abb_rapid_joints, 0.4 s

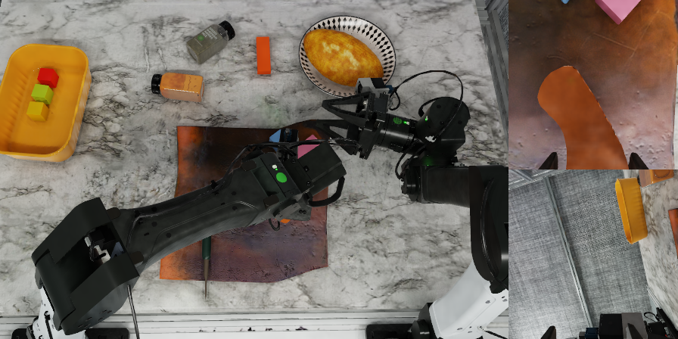R joints 1 106 38 70 -71 108, 365 -136 172, 30 96 -1, -27 8 -96, 44. L joints -59 117 91 -50 -9 -50, 249 -65 70, 26 -12 -96, -16 -98 8, 46. Camera 4 3 863, 36 -2 -93, -1 -100 2
T_ROB_R: MoveAbsJ [1.1,106.0,38.1,69.8,-71.5,107.7], vmax, fine, tool0;
T_ROB_R: g_MoveTo 44.1;
T_ROB_L: MoveAbsJ [-59.2,117.4,91.0,-49.7,-9.3,-50.0], vmax, fine, tool0;
T_ROB_L: g_MoveTo 46.3;

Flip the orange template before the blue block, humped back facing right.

T_ROB_R: MoveAbsJ [1.1,106.1,38.1,69.8,-71.5,107.7], vmax, fine, tool0;
T_ROB_R: g_MoveTo 45.2;
T_ROB_L: MoveAbsJ [-60.3,123.6,90.1,-46.9,-11.2,-49.7], vmax, fine, tool0;
T_ROB_L: g_MoveTo 2.2;
